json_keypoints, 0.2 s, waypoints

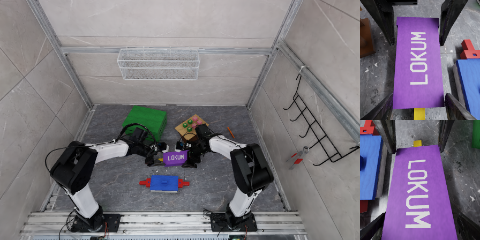R 292 -90 62, 2 64 -77, 100 -3 0, 92. L 288 20 69, 0 -78 -63, -100 3 -3, 67. Camera -138 -54 877, 65 -1 -76, -1 -100 1
{"right": {"points": [289.4, -167.5, 154.2, 236.2, -88.5, 62.2, 347.7, -92.1, 62.4]}, "left": {"points": [288.6, 113.6, 144.1, 244.8, 21.2, 67.6, 332.2, 18.8, 70.5]}}

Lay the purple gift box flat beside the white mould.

{"right": {"points": [286.2, -166.7, 149.5, 231.5, -88.7, 57.5, 343.3, -90.8, 57.3]}, "left": {"points": [286.9, 117.0, 132.0, 255.5, 25.8, 54.6, 316.0, 25.2, 54.3]}}
